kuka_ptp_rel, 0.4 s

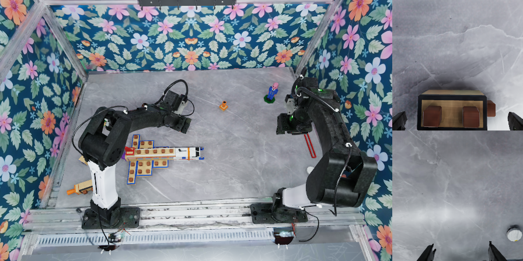R joints -11 79 70 -70 -2 -6, 265 -346 166, 15 0 -99, -6 -100 -1, 54. L joints -31 113 70 -16 -1 -1, 402 67 38, 44 -24 -86, -49 -87 -1, 96. Camera -148 10 877, 51 -2 -86, -3 -100 1

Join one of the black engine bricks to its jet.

R: PTP_REL {A1 5.74, A2 6.89, A3 3.43, A4 4.21, A5 -0.38, A6 -1.54}
R: GRIP(53.1)
L: PTP_REL {A1 0.45, A2 -1.68, A3 3.31, A4 -5.41, A5 1.10, A6 4.00}
L: GRIP(91.6)
